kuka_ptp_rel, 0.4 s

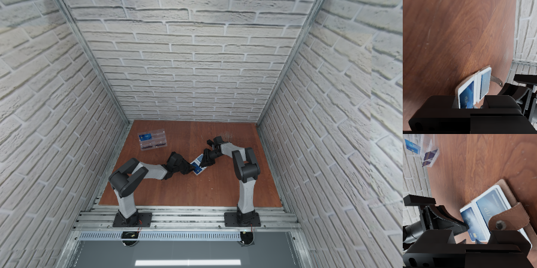R joints 15 118 73 -32 -49 17, 310 -77 49, -6 77 -64, 5 -64 -77, 19. L joints -39 108 45 23 7 -85, 303 -27 31, 51 -58 -64, 44 -47 77, 13. Camera -118 -52 935, 62 -2 -78, -1 -100 2

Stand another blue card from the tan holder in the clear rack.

R: PTP_REL {A1 1.02, A2 3.68, A3 1.37, A4 0.20, A5 -0.40, A6 -0.20}
R: GRIP(19.6)
L: PTP_REL {A1 0.00, A2 -0.04, A3 0.01, A4 -0.05, A5 0.00, A6 0.00}
L: GRIP(14.0)
